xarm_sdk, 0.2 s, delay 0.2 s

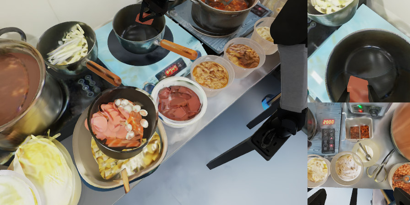R 267 -270 314, 46 2 -89, 2 -100 -1, 92. L 515 368 203, 41 40 -82, 68 -74 -2, 22. Camera 111 665 591, 34 -29 -89, -64 -76 0
right.set_servo_cartesian([267.0, -269.6, 314.1, -179.1, -27.3, 0.5])
right.set_gripper_position(850)
left.set_servo_cartesian([514.6, 368.1, 202.9, -178.5, -35.0, 41.7])
left.set_gripper_position(205)

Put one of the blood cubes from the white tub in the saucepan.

right.set_servo_cartesian([266.9, -269.5, 314.1, -179.1, -27.3, 0.5])
left.set_servo_cartesian([546.2, 380.9, 146.9, -179.1, -35.6, 41.9])
left.set_gripper_position(188)
